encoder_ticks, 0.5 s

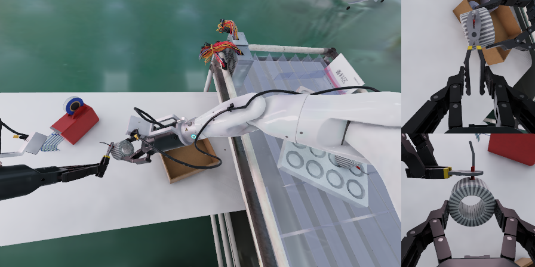R joints 94 -69 -106 63 -38 -28 3, 391 137 142, 8 77 -64, 99 -10 0, 62. L joints -39 27 36 -58 46 63 -30, 329 205 151, 33 -73 -60, -35 -69 64, 28. Camera 147 -4 717, 46 -18 -87, -9 -98 15
3118,1261,839,2766,1612,1727,2083,62,1599,2352,2461,1390,2569,2769,1711,28

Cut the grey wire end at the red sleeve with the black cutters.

3117,1261,839,2765,1612,1727,2083,45,1600,2348,2461,1375,2572,2761,1704,42
